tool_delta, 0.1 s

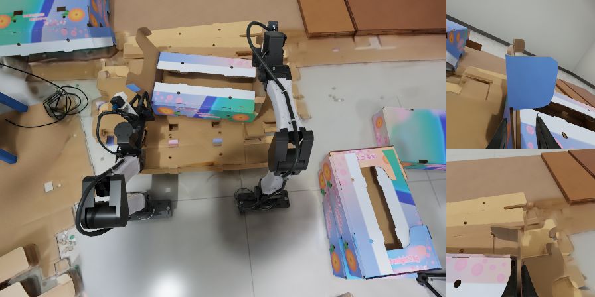R 174 729 670, 5 52 85, 100 0 -6, 3. L -268 781 503, 9 -8 99, 90 -42 -11, 28. Camera 1017, 3 93 36, 100 -3 0

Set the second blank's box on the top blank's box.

R500500500500500500497 L493492508505502498495
